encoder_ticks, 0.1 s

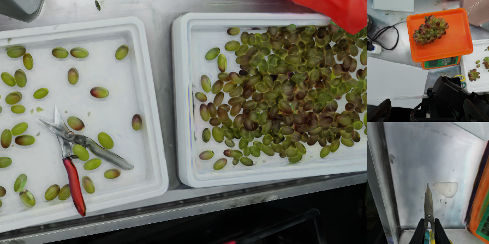R joints 59 126 90 -53 1 -39, 220 139 71, 3 0 -100, 99 14 3, 15. L joints 13 78 99 -84 7 11, 275 254 385, 47 -1 -88, 0 -100 2, 93. Camera 377 -51 1054, -4 -38 -92, -4 -92 39
2716,3486,3077,1443,2063,1599,15,2198,2930,3174,1088,2125,2173,93

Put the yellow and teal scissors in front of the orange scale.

2716,3545,3046,1540,2043,1559,0,2198,2930,3174,1088,2125,2173,93
